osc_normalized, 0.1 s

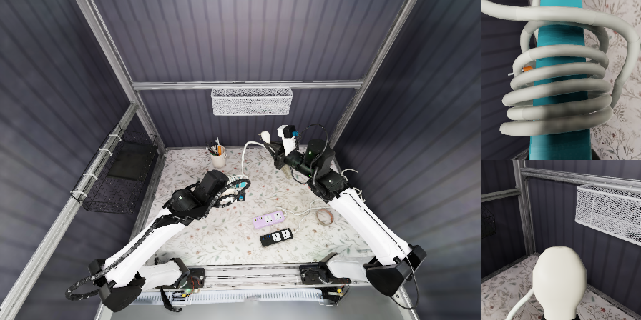R 361 -61 443, 72 68 -8, 69 -73 -1, 11. L 273 133 307, 73 -13 -68, -67 12 -74, 30. Camera -86 49 912, 63 -1 -78, -2 -100 -1

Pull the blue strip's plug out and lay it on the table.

[0.000, 0.010, 0.006, 0.005, -0.003, 0.004, 1.00, 0.000, 0.004, 0.001, 0.002, 0.002, 0.002, 1.00]
